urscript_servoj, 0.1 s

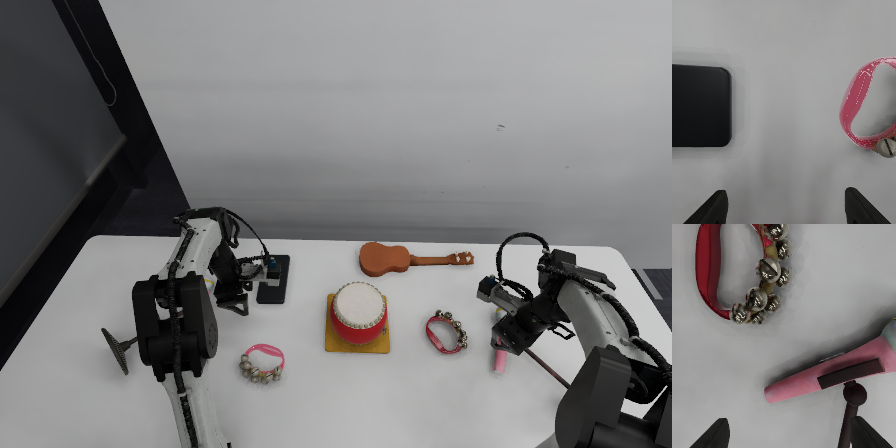R joints -20 96 72 -64 -11 -60, 298 -321 106, 10 17 -98, 66 -75 -6, 70. L joints 9 123 105 -82 12 94, 374 271 97, -14 -24 -96, -98 -9 16, 71. Camera -50 38 840, 67 2 -74, 3 -100 0
servoj([-0.3449, 1.6720, 1.2548, -1.1150, -0.1921, -1.0509]) # right
rq_move(65) # right
servoj([0.1582, 2.1460, 1.8339, -1.4391, 0.2166, 1.6394]) # left
rq_move(64) # left

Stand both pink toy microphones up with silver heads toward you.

servoj([-0.4003, 1.7742, 1.3778, -1.2801, -0.0132, -1.0673]) # right
rq_move(66) # right
servoj([0.2222, 2.1092, 1.8252, -1.4080, 0.0810, 1.5253]) # left
rq_move(65) # left
